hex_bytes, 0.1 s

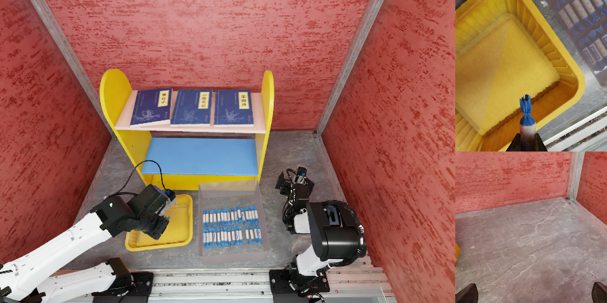R 275 772 494, 20 23 95, 98 5 -21, 93. L -231 729 270, 16 95 25, 86 -1 -51, 11. Camera 887, -1 77 63, 100 1 0

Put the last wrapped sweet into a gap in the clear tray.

8008008008008008000008748AF7D28178047BDEBF
